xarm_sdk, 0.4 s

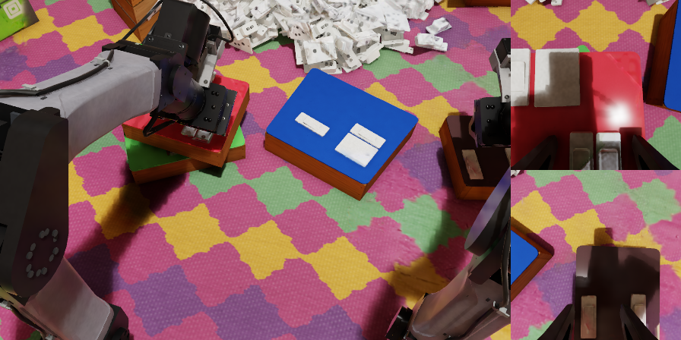R 341 -358 112, 52 -1 -85, 4 -100 4, 45. L 370 84 106, 48 -16 -86, -31 -95 1, 71. Camera -124 -3 710, 54 1 -84, 1 -100 0
right.set_servo_cartesian([340.8, -357.6, 111.5, 177.2, -31.1, 3.7])
right.set_gripper_position(416)
left.set_servo_cartesian([369.8, 84.4, 106.0, 179.5, -30.5, -17.6])
left.set_gripper_position(658)

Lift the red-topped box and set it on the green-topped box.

right.set_servo_cartesian([327.8, -348.9, 114.9, 179.3, -28.5, 2.7])
right.set_gripper_position(421)
left.set_servo_cartesian([366.1, 85.2, 99.4, 179.3, -28.9, -17.4])
left.set_gripper_position(660)
